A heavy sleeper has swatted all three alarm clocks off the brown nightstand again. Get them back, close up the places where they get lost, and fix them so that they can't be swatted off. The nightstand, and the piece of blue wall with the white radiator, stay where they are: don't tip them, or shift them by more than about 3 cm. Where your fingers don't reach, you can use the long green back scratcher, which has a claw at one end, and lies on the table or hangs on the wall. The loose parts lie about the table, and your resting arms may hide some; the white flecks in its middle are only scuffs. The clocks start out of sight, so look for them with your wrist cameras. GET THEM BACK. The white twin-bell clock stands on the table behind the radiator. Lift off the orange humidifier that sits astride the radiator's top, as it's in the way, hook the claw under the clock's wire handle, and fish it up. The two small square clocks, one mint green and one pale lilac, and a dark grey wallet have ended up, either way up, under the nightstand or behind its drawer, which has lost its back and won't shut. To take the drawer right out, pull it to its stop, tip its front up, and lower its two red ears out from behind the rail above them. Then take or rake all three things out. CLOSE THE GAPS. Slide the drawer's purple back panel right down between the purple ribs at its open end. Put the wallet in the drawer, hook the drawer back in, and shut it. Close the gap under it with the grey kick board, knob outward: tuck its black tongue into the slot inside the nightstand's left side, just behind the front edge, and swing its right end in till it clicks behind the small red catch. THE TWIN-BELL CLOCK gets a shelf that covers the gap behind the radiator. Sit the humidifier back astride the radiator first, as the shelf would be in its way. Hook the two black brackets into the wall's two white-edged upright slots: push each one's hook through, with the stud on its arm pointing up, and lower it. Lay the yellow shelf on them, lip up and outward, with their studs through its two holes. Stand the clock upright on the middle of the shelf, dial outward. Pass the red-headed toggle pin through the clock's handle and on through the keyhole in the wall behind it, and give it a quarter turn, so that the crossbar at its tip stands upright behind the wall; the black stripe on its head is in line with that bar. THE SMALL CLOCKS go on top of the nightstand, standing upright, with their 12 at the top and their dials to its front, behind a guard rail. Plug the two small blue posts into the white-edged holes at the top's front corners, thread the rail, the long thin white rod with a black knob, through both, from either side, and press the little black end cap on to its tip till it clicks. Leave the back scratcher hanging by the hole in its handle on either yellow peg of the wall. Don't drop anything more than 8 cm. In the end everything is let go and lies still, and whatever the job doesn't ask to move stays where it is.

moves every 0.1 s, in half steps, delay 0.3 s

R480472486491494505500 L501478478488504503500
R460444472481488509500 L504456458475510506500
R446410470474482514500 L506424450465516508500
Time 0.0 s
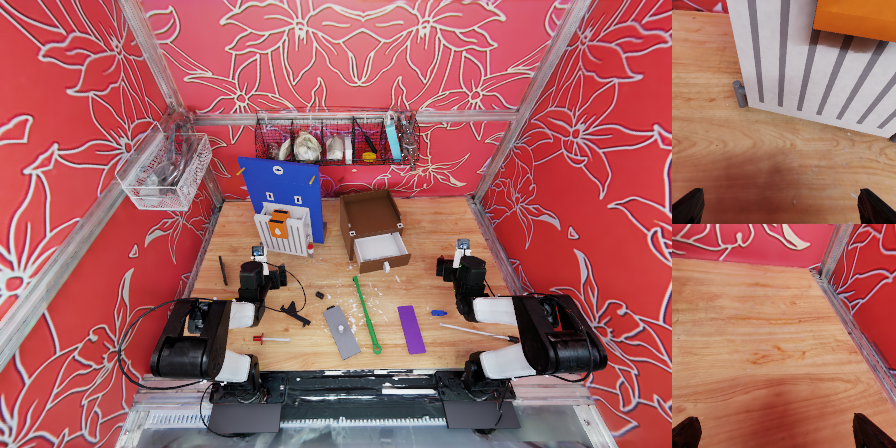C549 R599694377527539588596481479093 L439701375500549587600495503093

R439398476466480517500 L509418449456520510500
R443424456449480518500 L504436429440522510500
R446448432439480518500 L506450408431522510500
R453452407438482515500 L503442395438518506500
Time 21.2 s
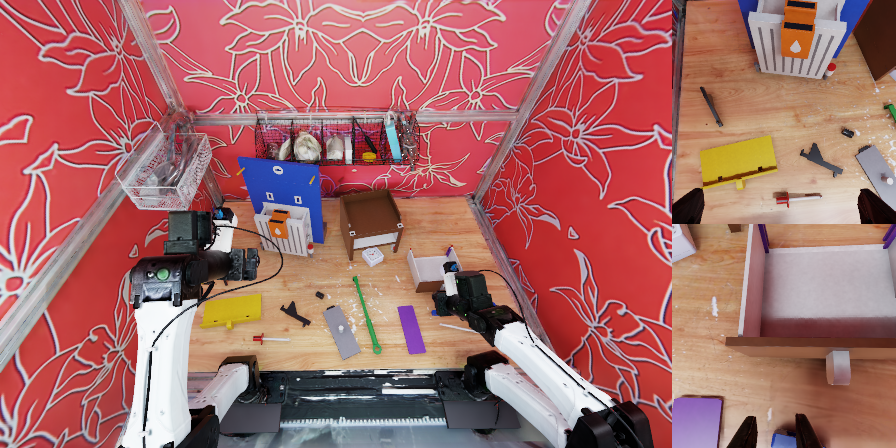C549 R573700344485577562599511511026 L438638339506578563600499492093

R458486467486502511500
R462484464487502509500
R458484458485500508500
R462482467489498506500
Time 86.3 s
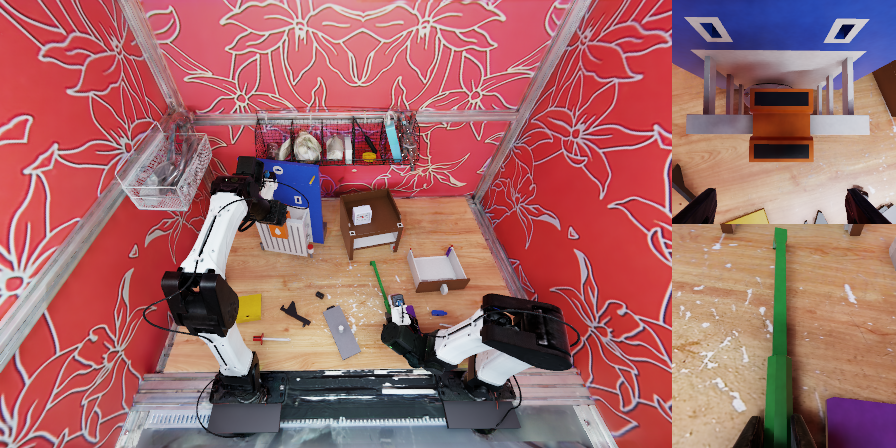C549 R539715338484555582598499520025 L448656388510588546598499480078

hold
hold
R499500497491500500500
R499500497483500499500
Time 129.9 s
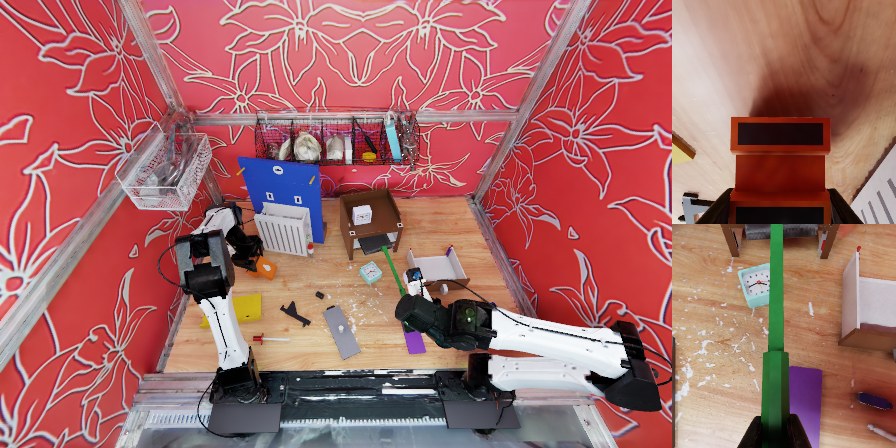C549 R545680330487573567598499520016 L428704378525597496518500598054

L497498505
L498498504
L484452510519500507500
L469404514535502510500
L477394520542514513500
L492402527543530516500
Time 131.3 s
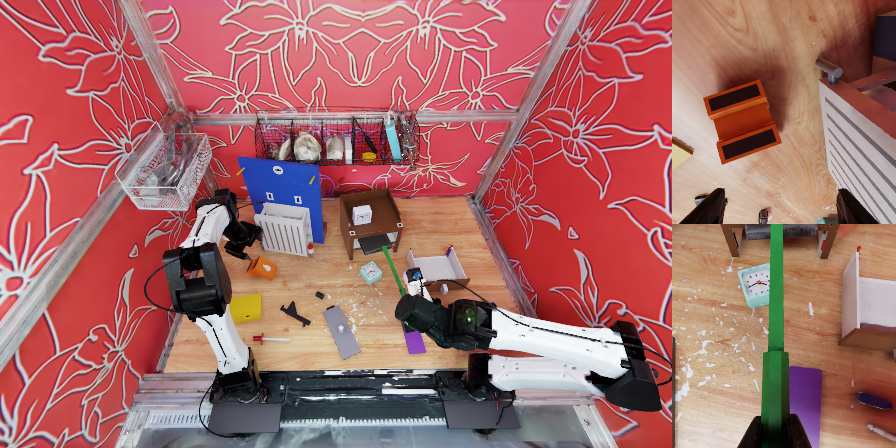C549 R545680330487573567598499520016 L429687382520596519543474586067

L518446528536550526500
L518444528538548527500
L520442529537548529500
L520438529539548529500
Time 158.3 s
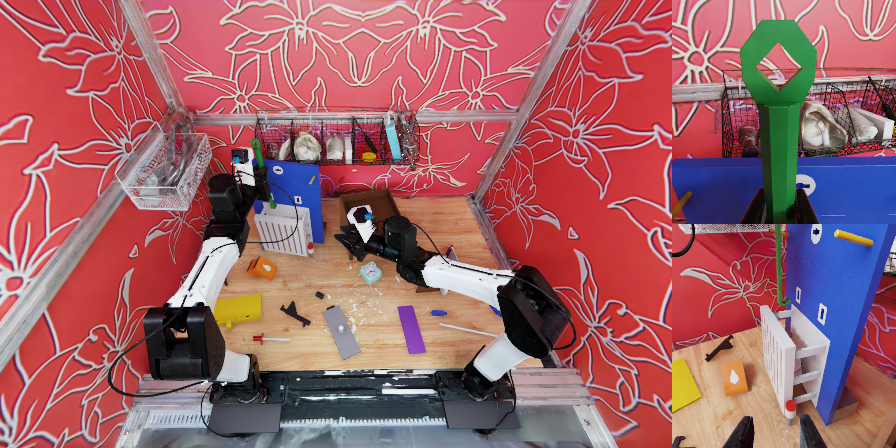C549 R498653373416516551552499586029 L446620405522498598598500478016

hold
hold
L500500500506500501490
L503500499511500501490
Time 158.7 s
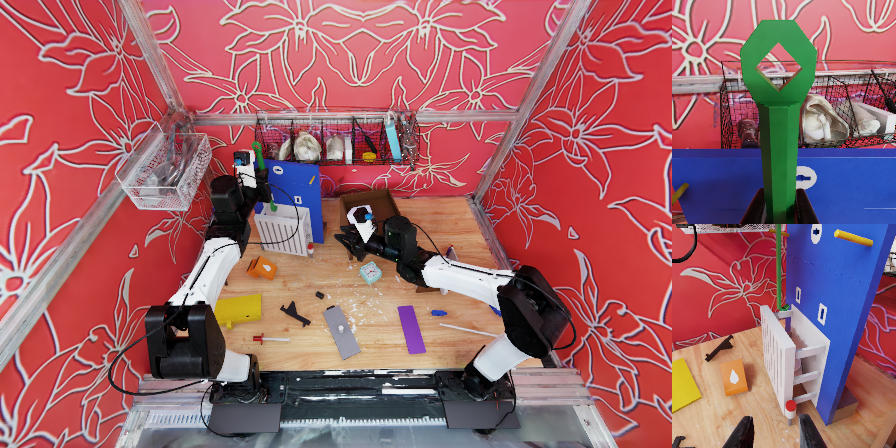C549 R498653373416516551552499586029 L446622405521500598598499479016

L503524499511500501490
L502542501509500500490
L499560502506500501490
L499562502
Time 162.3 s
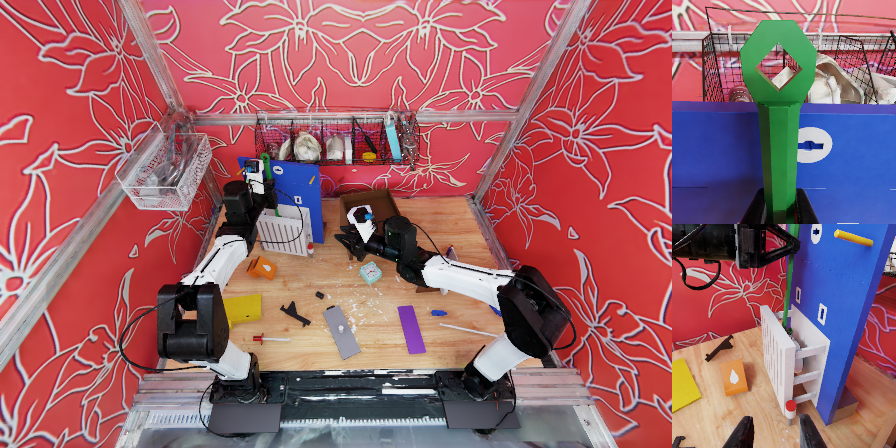C549 R498653373416516551552499586029 L447633411521508597598498479016

L495368478506500501490
L497372479506500501490
L497366483511500501490
L496364489515500501490
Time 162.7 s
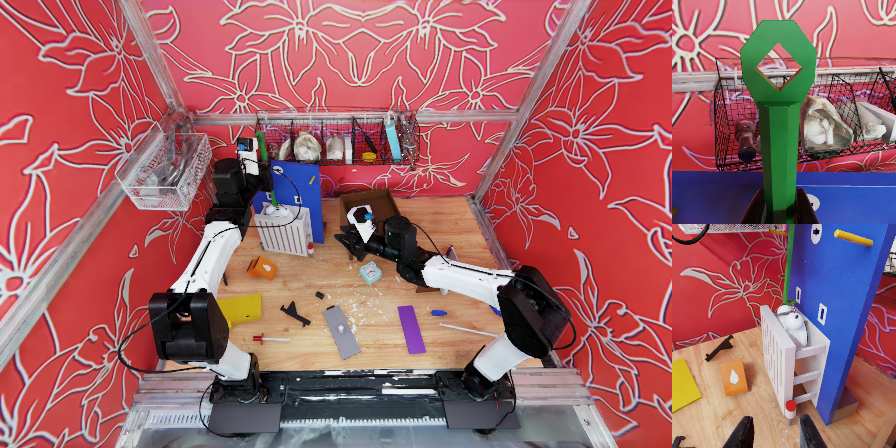C549 R498653373416516551552499586029 L447617411521507598598498479016

L495404491511500501490
L496442489509500500490
L496474489
L497480492
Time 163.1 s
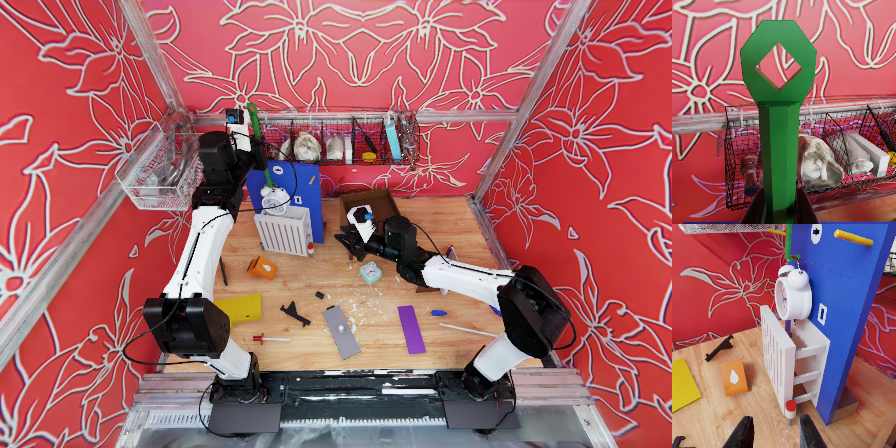C549 R498653373416516551552499586029 L447597410521502598598499479016

L495476491
L495472491506500501490
L498472490506500501490
L500474491506500501490
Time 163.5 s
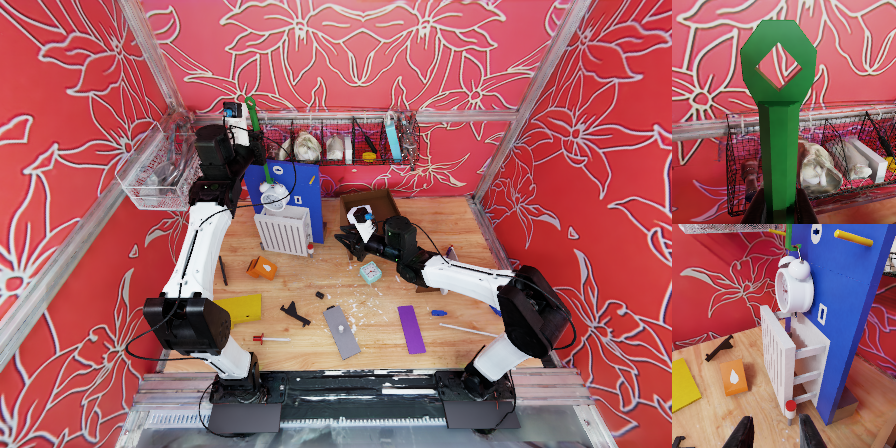C549 R498653373416516551552499586029 L447595410521502598598499479016

L499476493506500501490
L498482495
L500486496
L500490496
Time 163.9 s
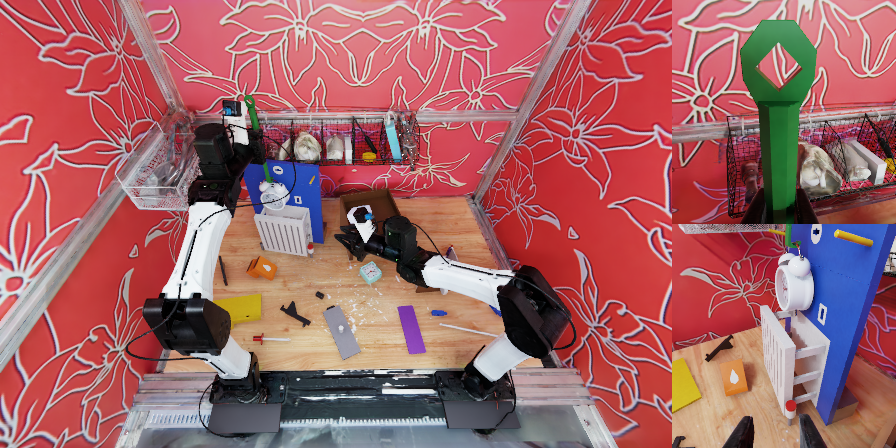C549 R498653373416516551552499586029 L447594410521501598598499479016

hold
hold
hold
L497502470500502500490
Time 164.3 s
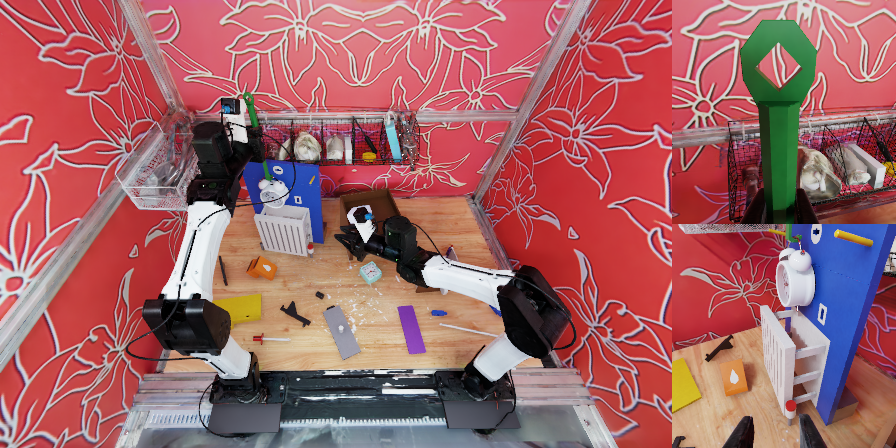C549 R498653373416516551552499586029 L447592409521500598598500479016

L494506442498504499490
L490506418
L484500406
L481494409504500500490
L479502417506496501490
L502536439
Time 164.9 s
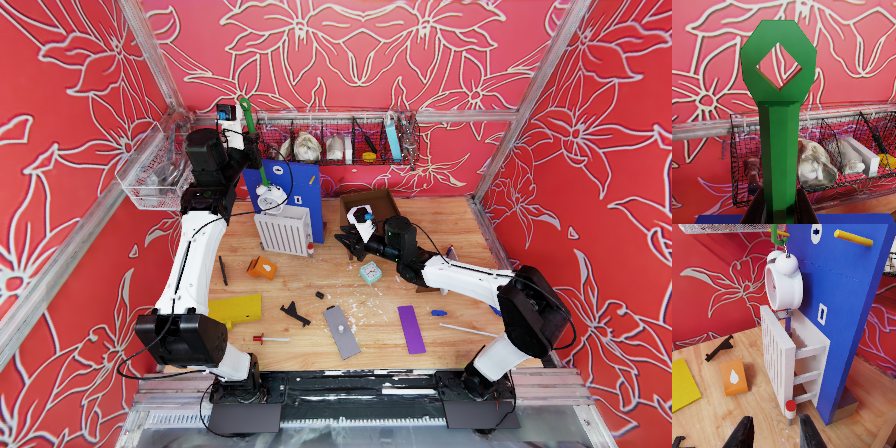C549 R498653373416516551552499586029 L446592402521500598598500479016

L524562458498500499490
L541578475
L547580480
L547574480502500496490
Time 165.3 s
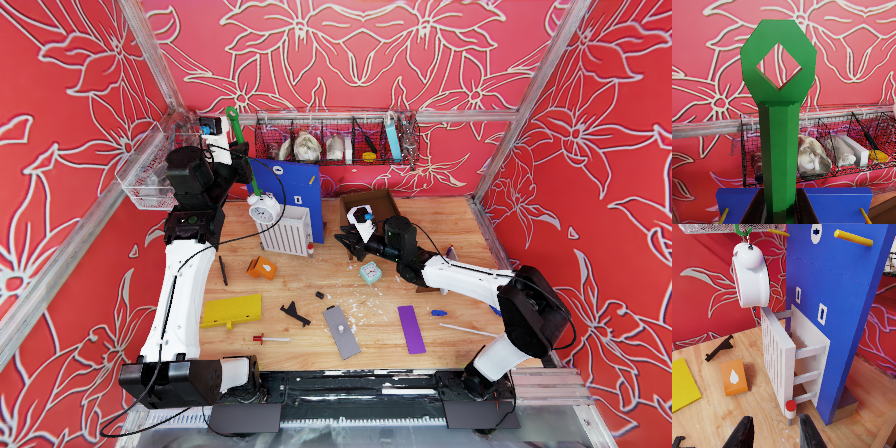C549 R498653373416516551552499586029 L443590388520496598598501480016

L541564475506498496490
L539556474509498495490
L539554474509498495490
L532560480509500495490
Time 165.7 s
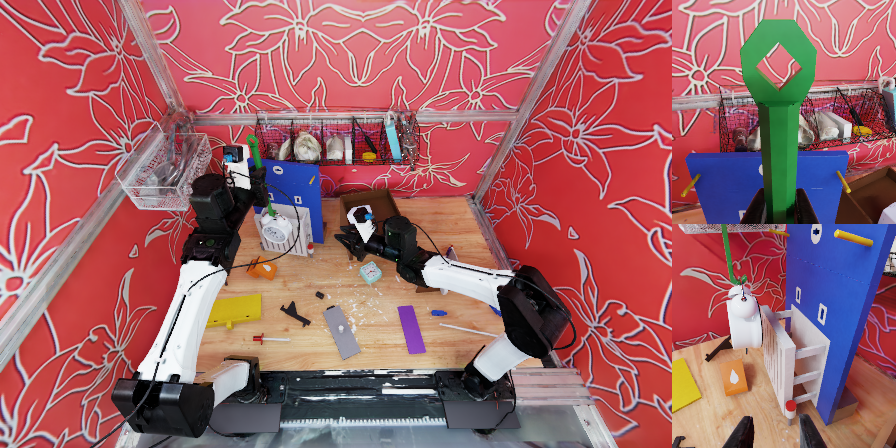C549 R498653373416516551552499586029 L452606383523500597597500477016

L527566484509500495490
L515572492509498495490
L511570496509498495490
L503570499507498494490
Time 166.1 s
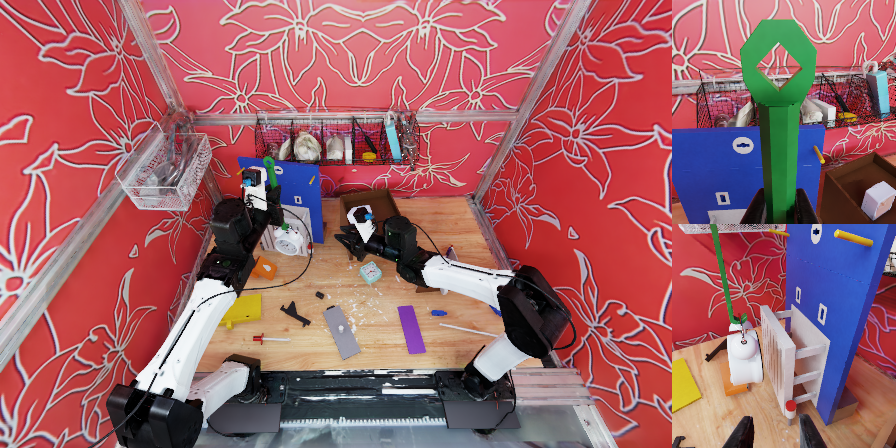C549 R498653373416516551552499586029 L460617378526499597597500474016

L499570497506498496490
L500546496507500494490
L500542496506500496490
L501536498506500496490
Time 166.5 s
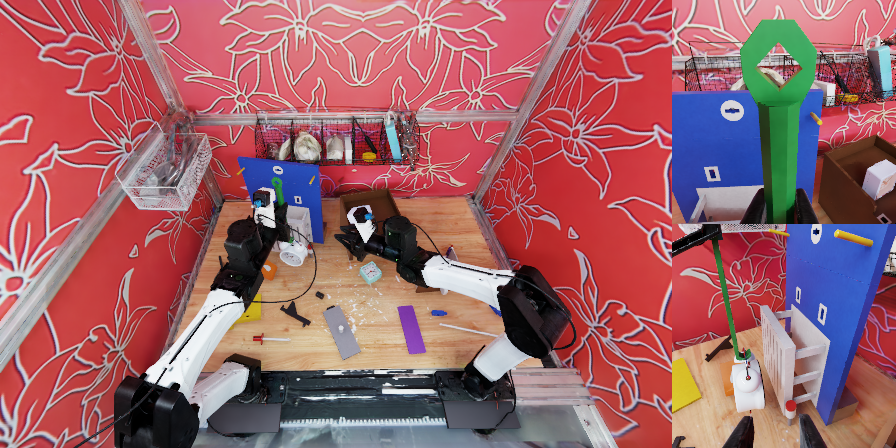C549 R498653373416516551552499586029 L461631378525500597597500475016

L501536498
L502538501
L502536501
L502536501
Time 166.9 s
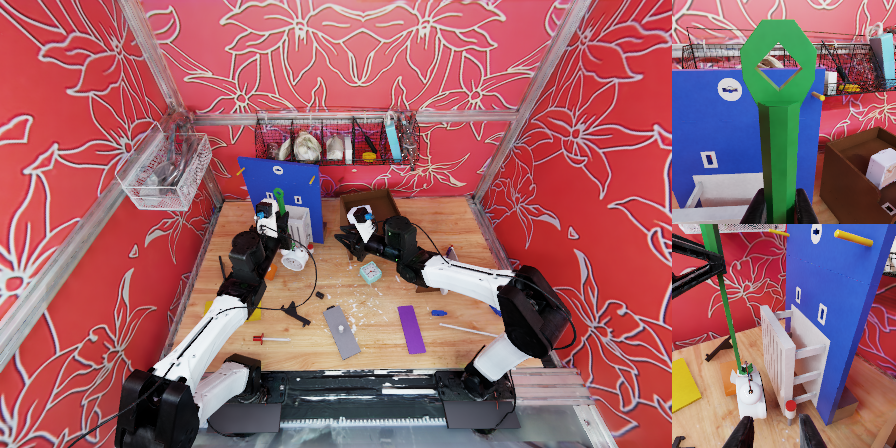C549 R498653373416516551552499586029 L461638377525499597597500475016

L500538500
L502532501
L502530501
L501528498496500498490
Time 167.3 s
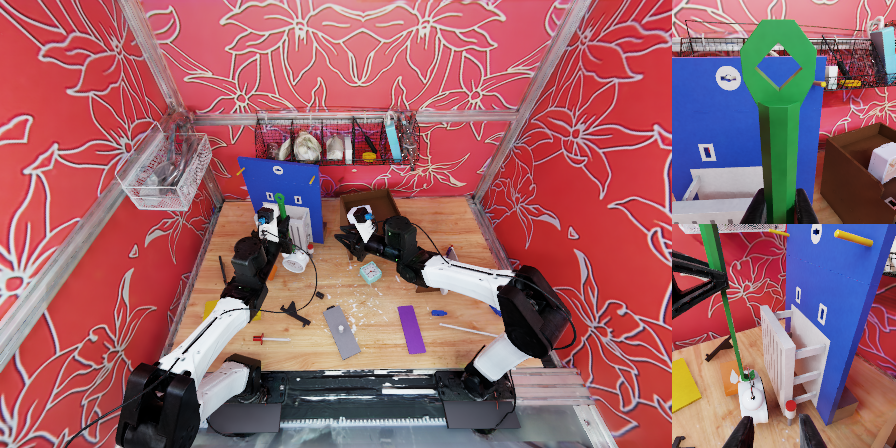C549 R498653373416516551552499586029 L461642377525498597597500475016

L501532498
L501536498
L501540498494500499490
L501536498494500499490
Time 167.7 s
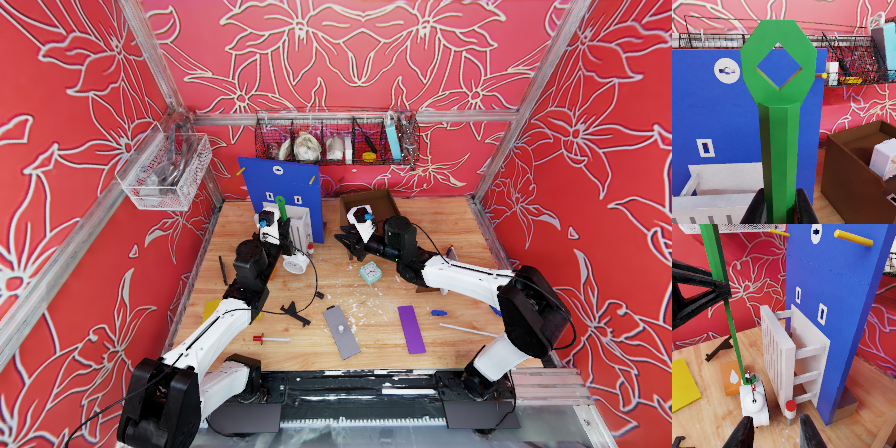C549 R498653373416516551552499586029 L461644378525497597597500475016

L501528498
L501524498
L501524498
L501522498
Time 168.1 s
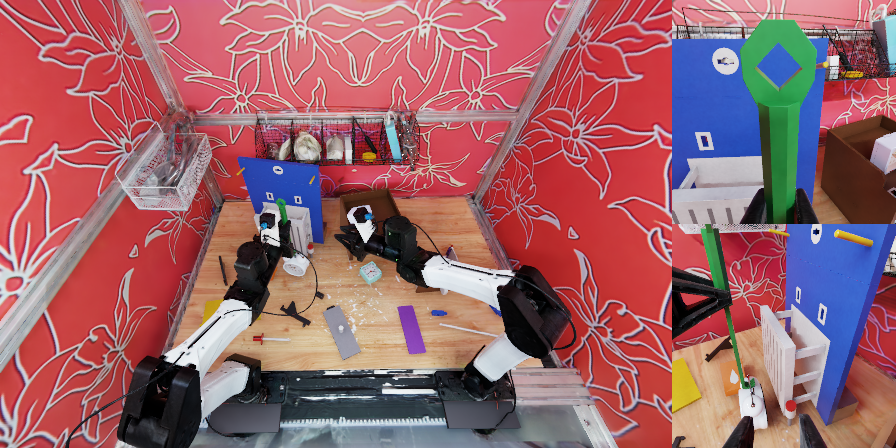C549 R498653373416516551552499586029 L461647378525499597597500475016

L502522501
L502522501494500499490
L502522501493500501490
L502520501493500501490
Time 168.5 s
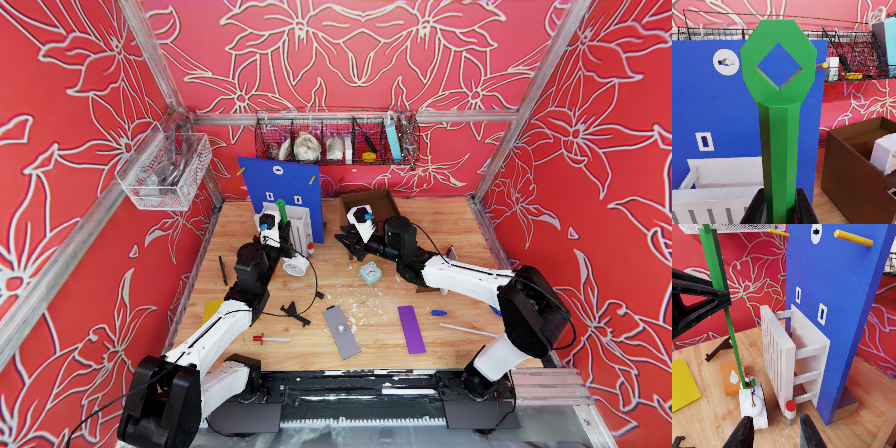C549 R498653373416516551552499586029 L461647377525498597597500475016

L502518501493500501490
L500514500493500501490
L500512500
L500510500
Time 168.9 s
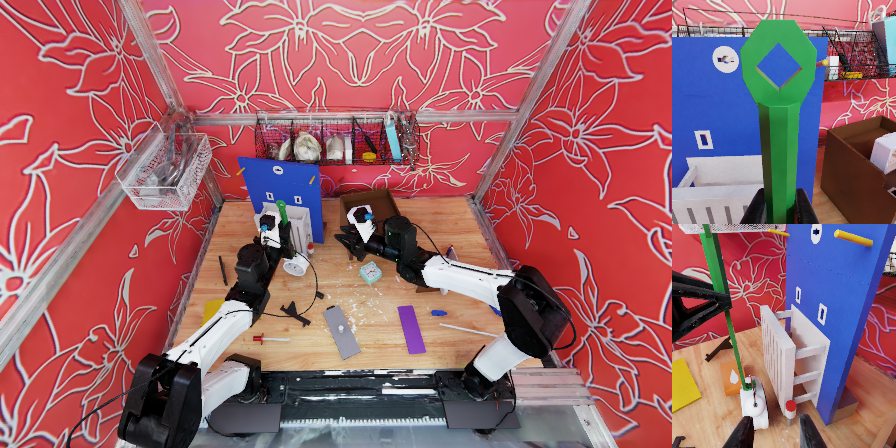C549 R498653373416516551552499586029 L461648377525498597597500475016

L500506500
hold
hold
hold
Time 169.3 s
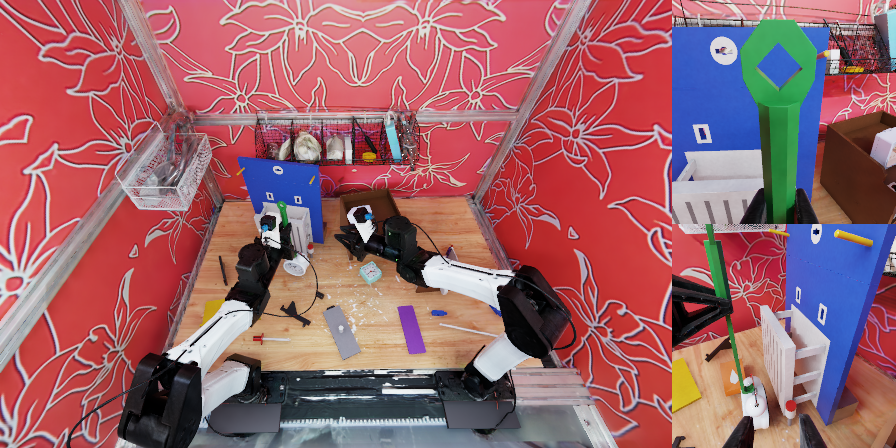C549 R498653373416516551552499586029 L461649377525500597597499475016

L500496500
L500494500
L500494500
L500494500
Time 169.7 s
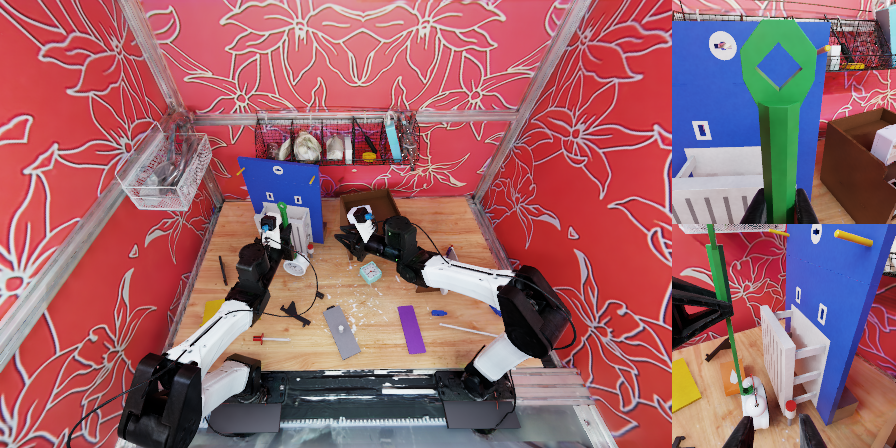C549 R498653373416516551552499586029 L461650377525501597597499475016

L500494500
L500494500
L497504488500500500490
L493514477495500502490
L490512460496500500490
L486512449497500501490
L484466450500498500490
L482424458500496500490
L498414495501494498490
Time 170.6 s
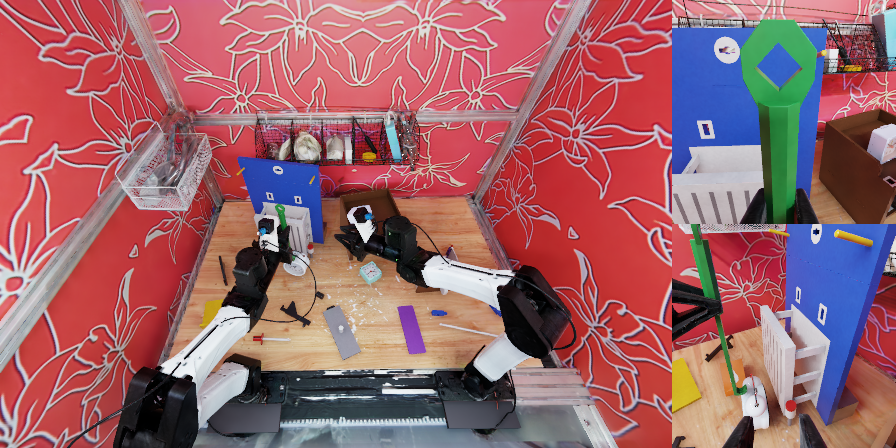C549 R498653373416516551552499586029 L460649373525500597597499475016

L516420527503494499490
L535468556
L541508572492496503490
L540512570
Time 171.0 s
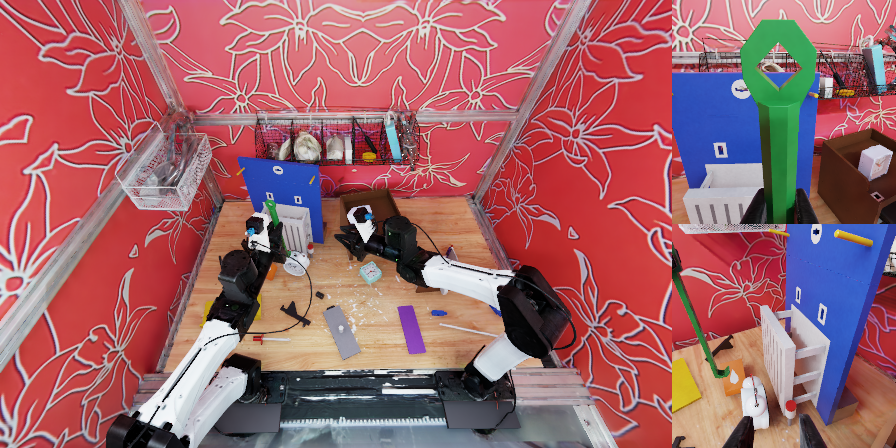C549 R498653373416516551552499586029 L459634367524492597597499476016

L536496564506496496490
L536480561514494493490
L536482561517494492490
L533494557514494493490
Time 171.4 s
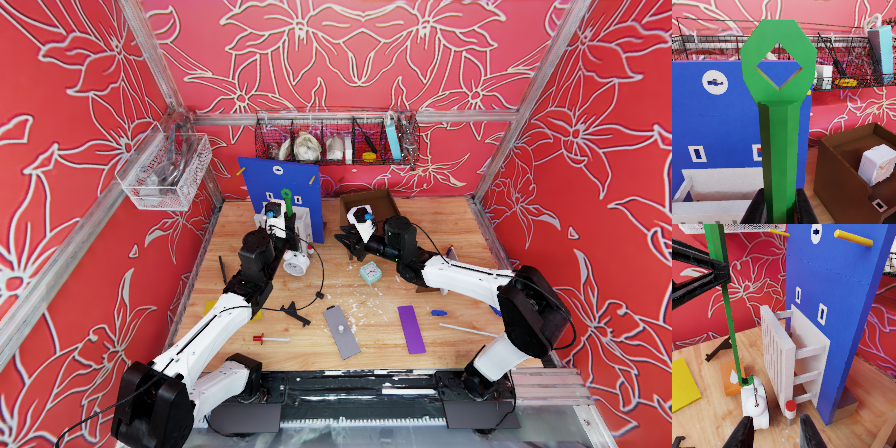C549 R498653373416516551552499586029 L467639378524503597597500476016

L528502553514492493490
L523506541511494494490
L519508531509496495490
L514506522506498496490
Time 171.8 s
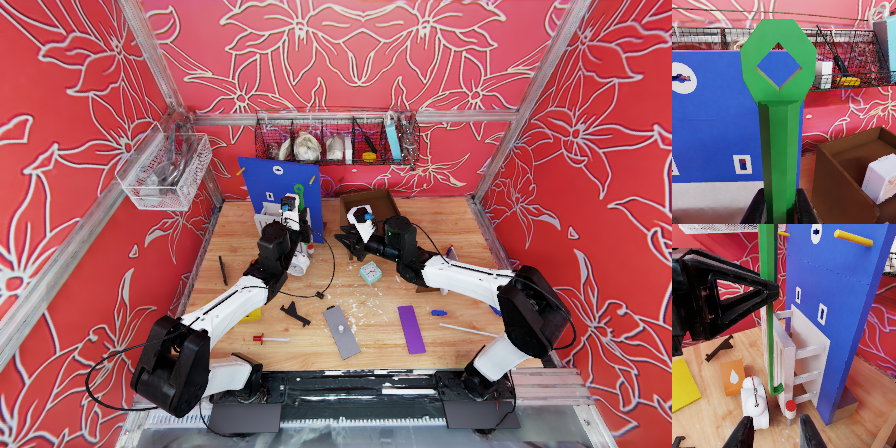C549 R498653373416516551552499586029 L473643387523502597597500477016

L512502517505498498490
L511502514
L506496511
L503490508505498498490
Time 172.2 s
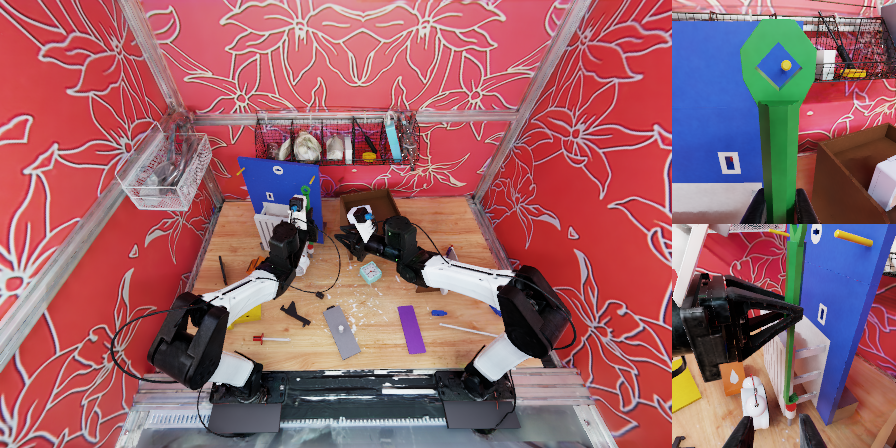C549 R498653373416516551552499586029 L477649392521502598598500479016

L501486507505498498490
L501486507505500498490
L502486505
L502486505
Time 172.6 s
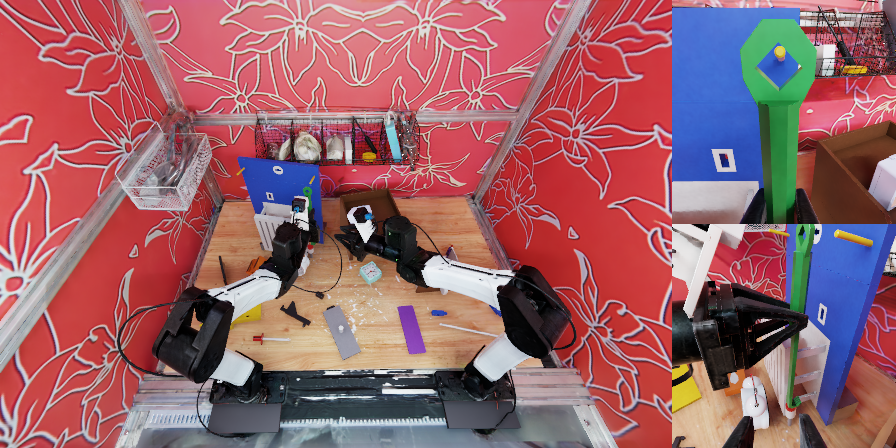C549 R498653373416516551552499586029 L477651393521502598598500479016

L503488512
L502494519
L501502521
L502504519
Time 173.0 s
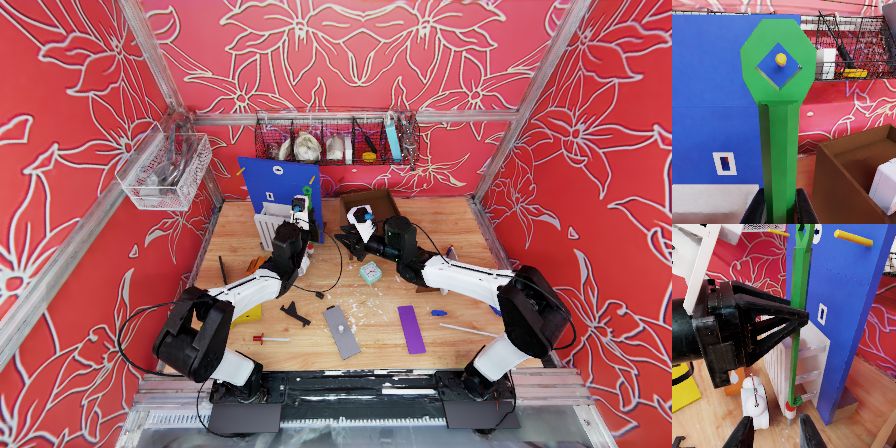C549 R498653373416516551552499586029 L477650393520501598598500480016

L500504518
L500502520
L498500514
L496500509
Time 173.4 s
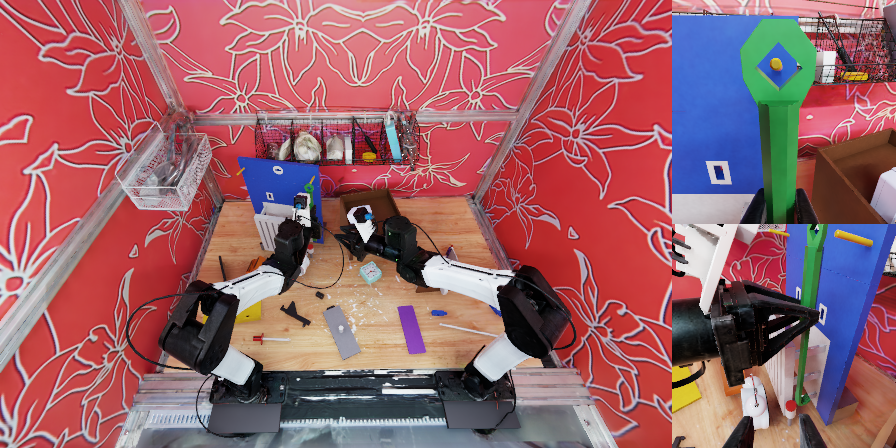C549 R498653373416516551552499586029 L479650396520500598598499480016

L496500505
L496500505
L496500505
L496500505
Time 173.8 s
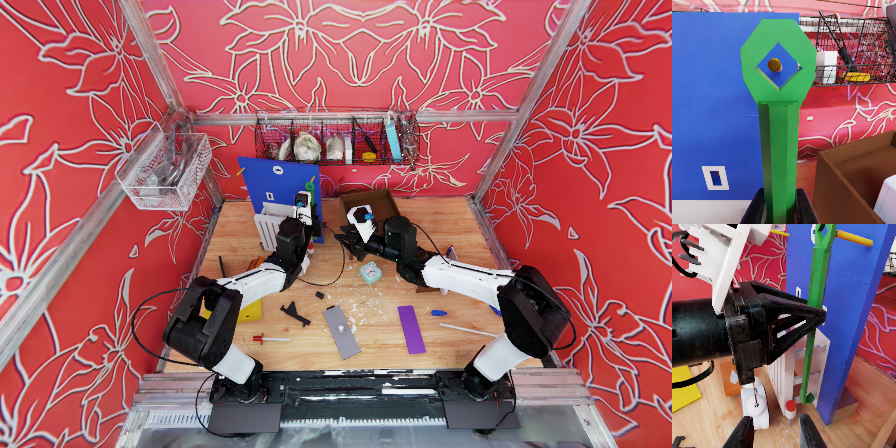C549 R498653373416516551552499586029 L479650398520500598598499480016

L496500503
hold
hold
hold
hold
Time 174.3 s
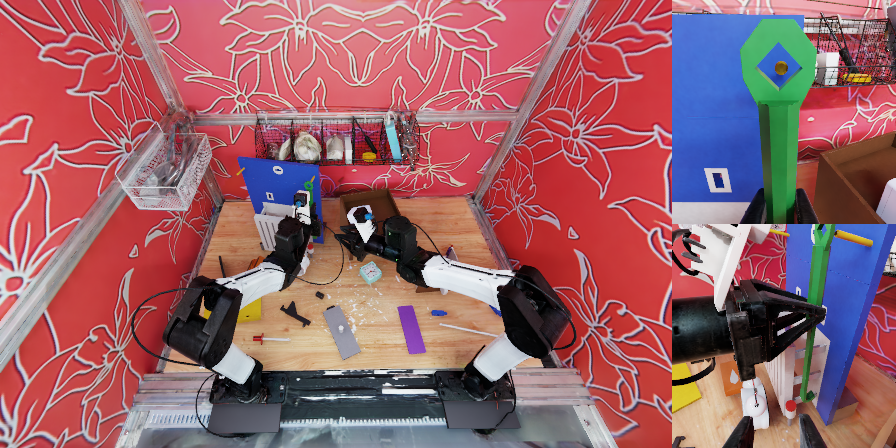C549 R498653373416516551552499586029 L478650398521500598598499479016

hold
L502502505
L503502512
L503502517
L504504520
L505504518503500499490
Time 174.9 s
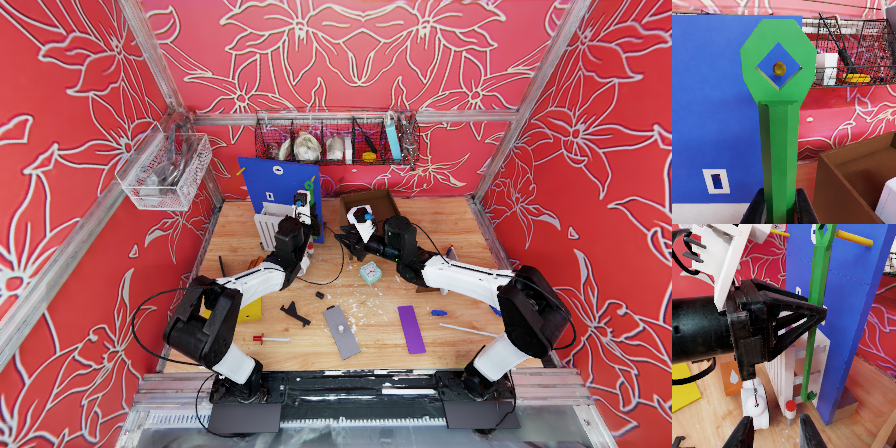C549 R498653373416516551552499586029 L479650398521500598598499479016

L505502518
L505500518
L502496519
L503494517
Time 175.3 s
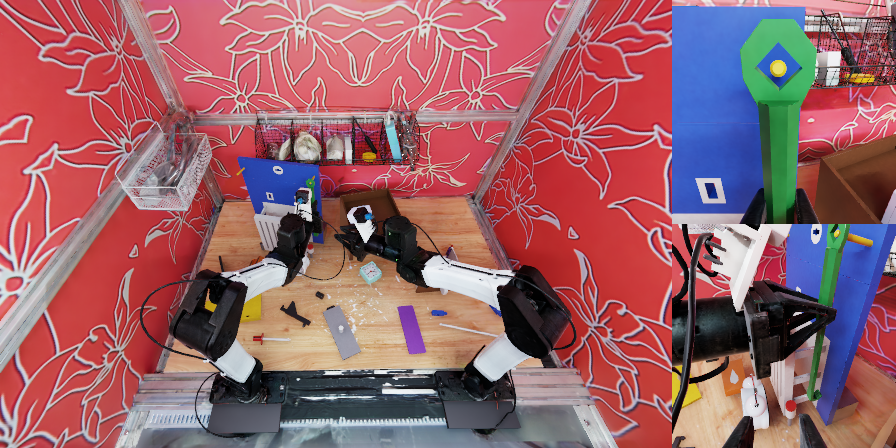C549 R498653373416516551552499586029 L479651402521500598598499479016

L501502512
L500510509
L501516507498498499490
L500512504
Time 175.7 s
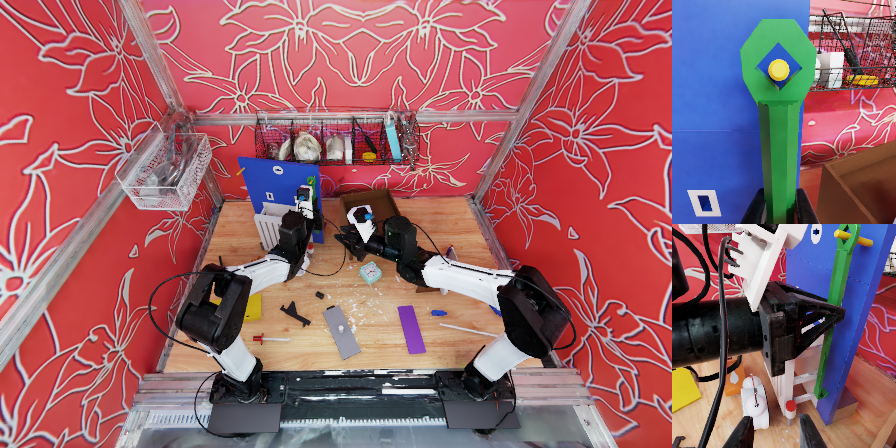C549 R498653373416516551552499586029 L480651405521499598598499479016

L501506503
L500506500
L500506500
L500506500
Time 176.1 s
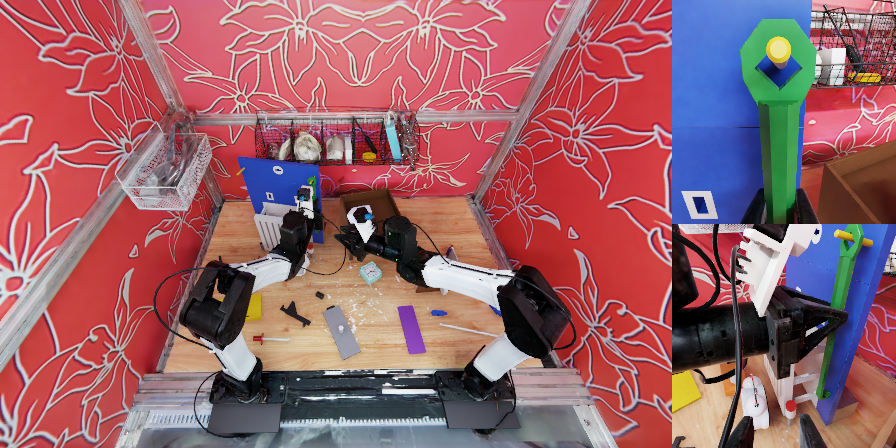C549 R498653373416516551552499586029 L480652406521499598598499479016

L500506500
L500504500
L501504498
L501504498
L498504499
L496504500
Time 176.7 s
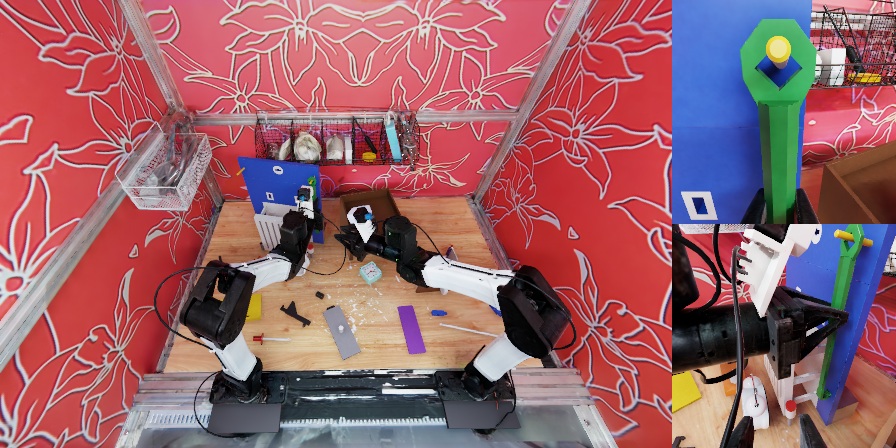C549 R498653373416516551552499586029 L480652406521499598598499479016

L496504500
L498504499
L498504499
L498504499
L498504499
L500504500
L503502499499502502490
L507500499
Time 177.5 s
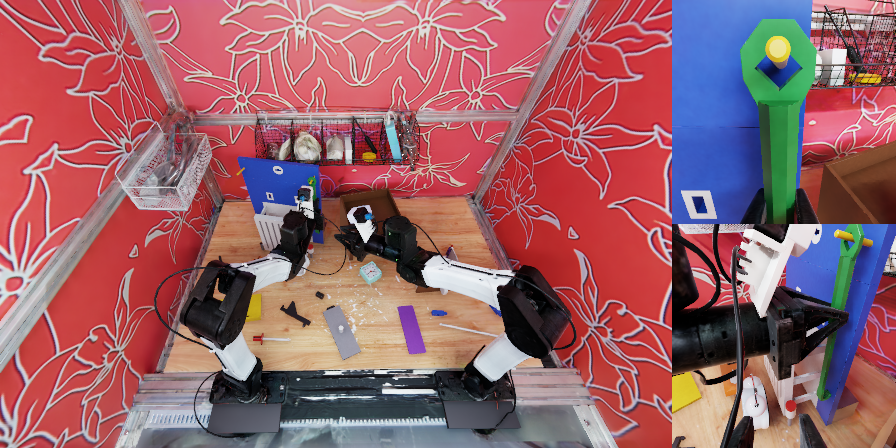C549 R498653373416516551552499586029 L480652406520499598598499480016

L507500499500502500521
L505500498500502500521
L503500499500502500517
L504500500
L507500499
L507500499
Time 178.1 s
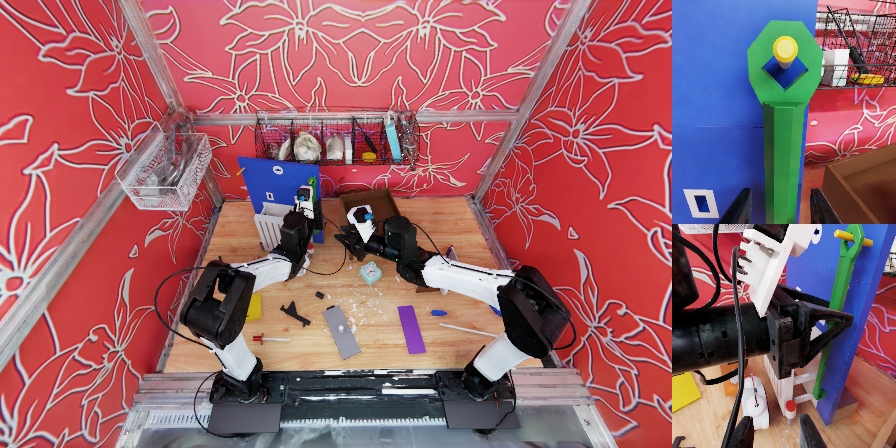C549 R498653373416516551552499586029 L480652406519499598598498481035

L501502474501506503500
L494502451501506503500
L492524432489506504500
L492532428483508503500
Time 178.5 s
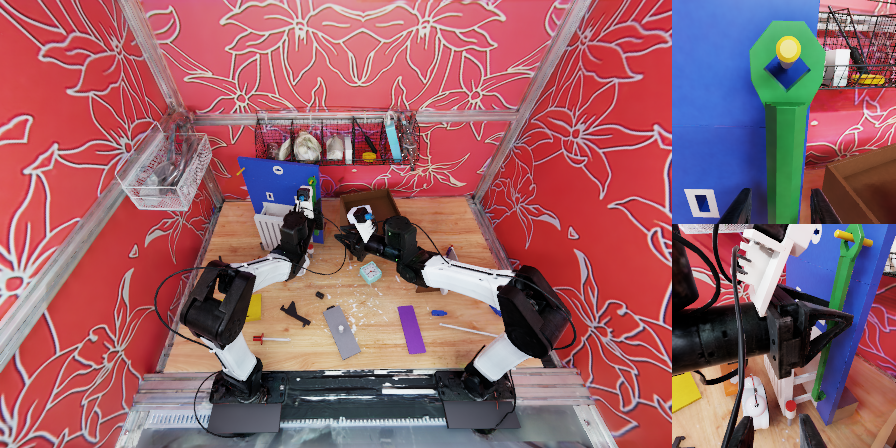C549 R498653373416516551552499586029 L480652406519499598598498481035

L496538438480508504500
L486528436474506499508
L479510428469504495508
L480494435475504493505
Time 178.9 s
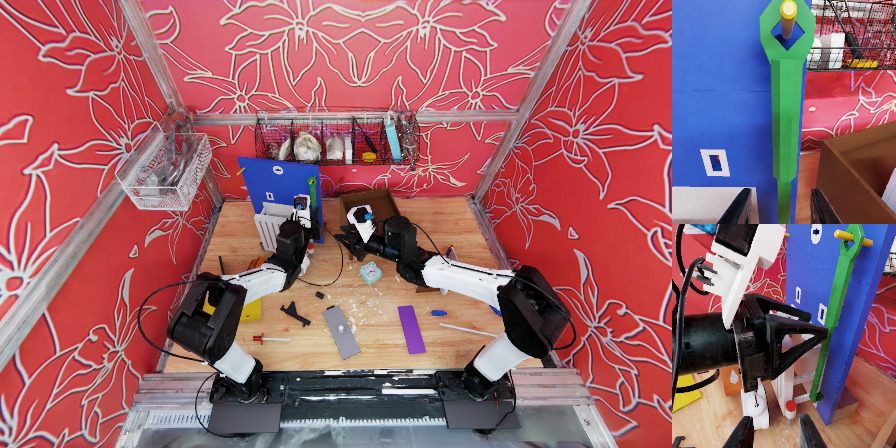C549 R498653373416516551552499586029 L478655398521504598598498479035

L477508450469502490505
L479546466456500490505
L478570476443498489506
L470558479443494484500
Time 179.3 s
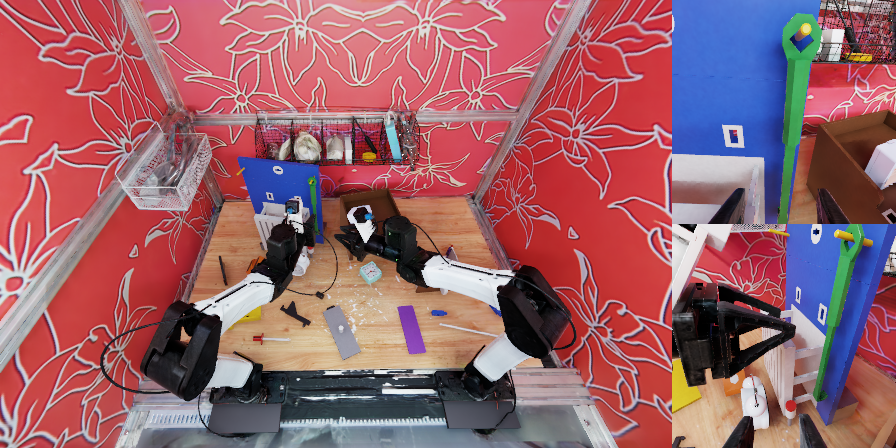C549 R498653373416516551552499586029 L474652388521511597598493480044

L467546480447492482505
L467546476448490480500
L469548472448488480505
L472550471446486479500
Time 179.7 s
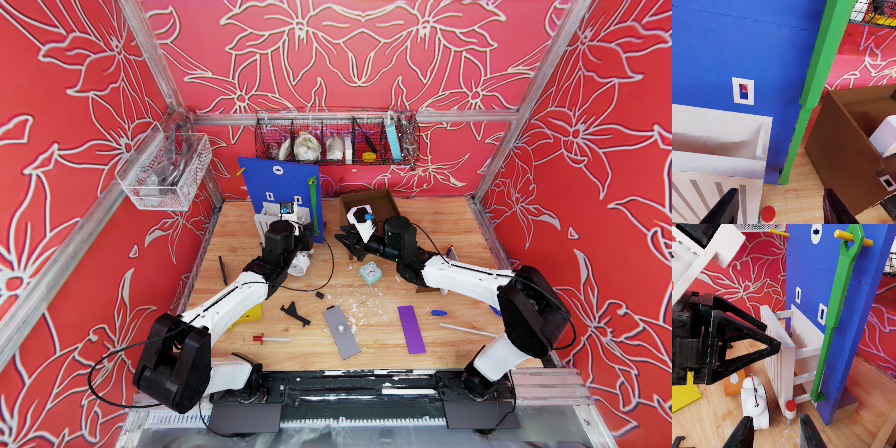C549 R498653373416516551552499586029 L471659386520531593597485484051

L470548470446484479500
L470552470445482481500
L470554466445482481505
L470552461445480481505
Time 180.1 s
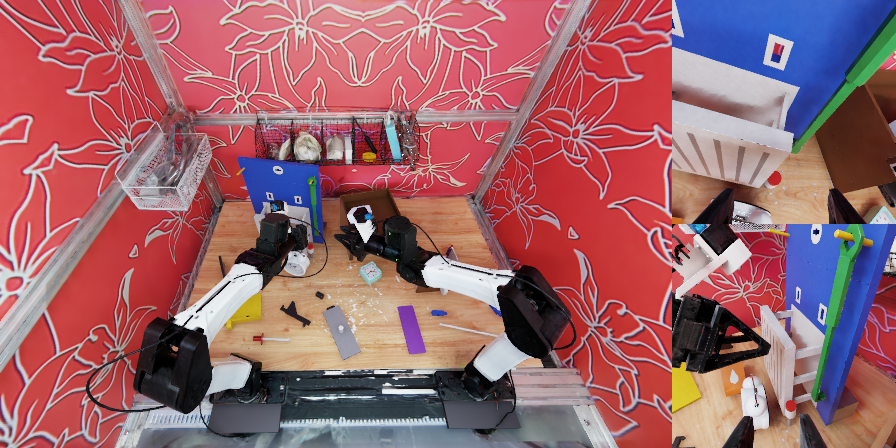C549 R498653373416516551552499586029 L466664384517551584596472498057

L470546460446478479505
L470542460448476480500
L471538458448474480500
L470536455448474480500
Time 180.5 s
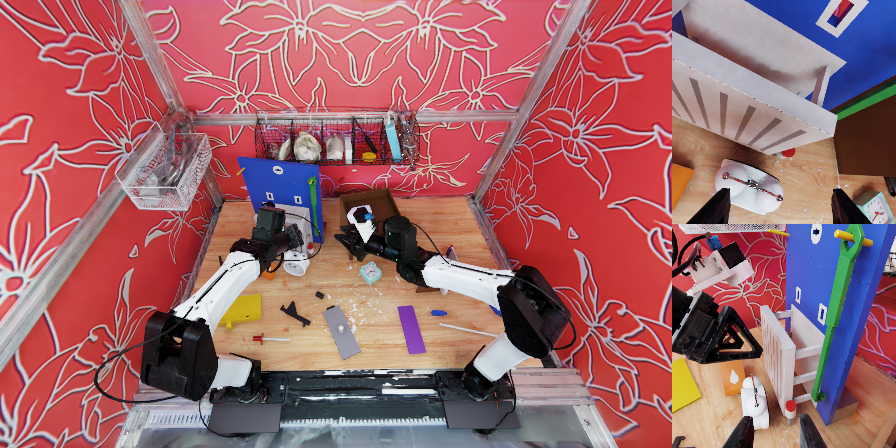C549 R498653373416516551552499586029 L461670381515569571592464515062

L472532451448472480505
L471530449449472481505
L474528448449470481505
L474526448449470481500
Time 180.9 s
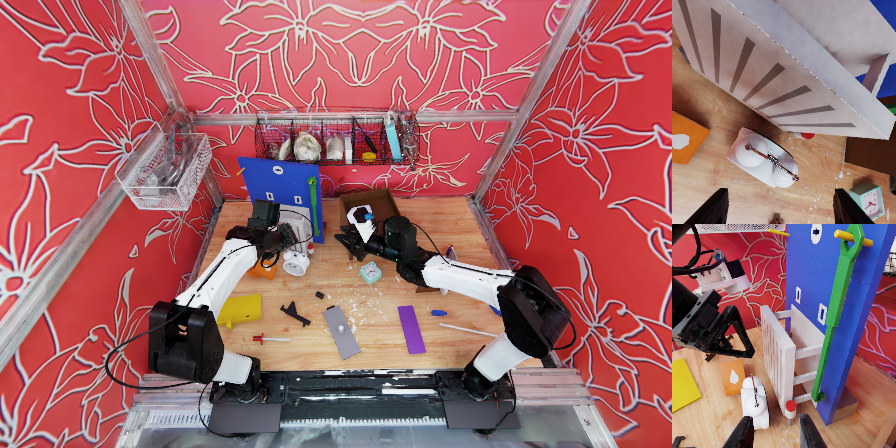C549 R498653373416516551552499586029 L456673378513582556585462536064

L475522451449468481500
L475518449449468483500
L475516449449466483505
L476514447449466483505
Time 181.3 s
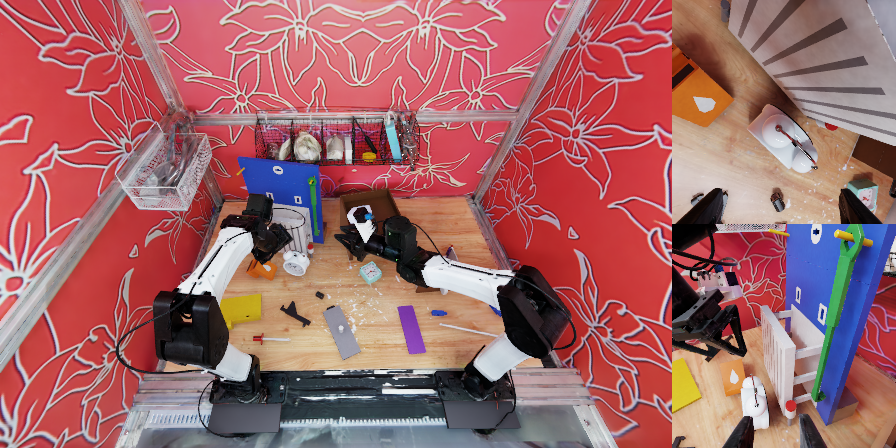C549 R498653373416516551552499586029 L452676374513591540575464556070

L476512447449464483506
L478510448450464483500
L477508454450464483505
L477508456450464483500
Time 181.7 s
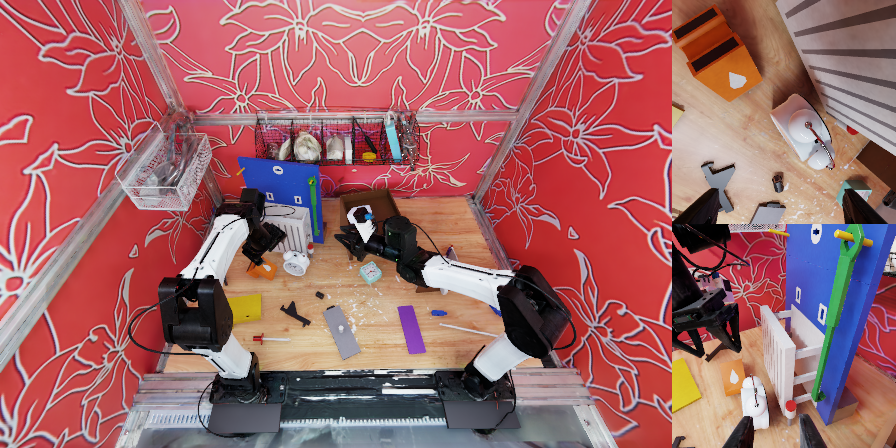C549 R498653373416516551552499586029 L447677371515596524561472574075

L468510469455462483500
L461514480457462484500
L453522498465466486500
L450528512472472489500
